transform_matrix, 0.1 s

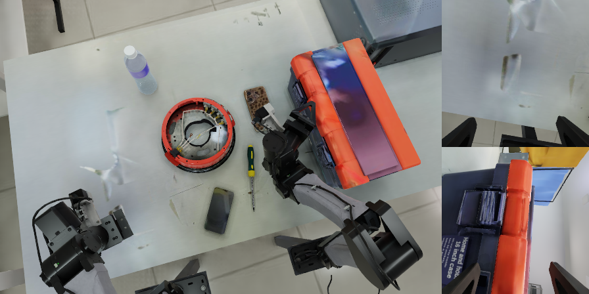R 380 -252 169, 66 -74 -15, 11 -10 99, 79. L 219 326 162, 24 4 -97, 20 -98 1, 89. Camera 153 49 949, 24 -7 -97, -26 -97 0
right matrix: 0.744 0.111 0.659 0.380 0.668 -0.098 -0.737 -0.252 -0.018 0.989 -0.147 0.169; gripper: 0.079
left matrix: 0.950 0.200 0.239 0.219 0.195 -0.980 0.043 0.326 0.243 0.006 -0.970 0.162; gripper: 0.089

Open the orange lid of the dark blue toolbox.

right matrix: 0.746 0.111 0.656 0.380 0.666 -0.096 -0.740 -0.275 -0.019 0.989 -0.146 0.168
left matrix: 0.950 0.200 0.241 0.219 0.195 -0.980 0.044 0.326 0.244 0.006 -0.970 0.162; gripper: 0.090
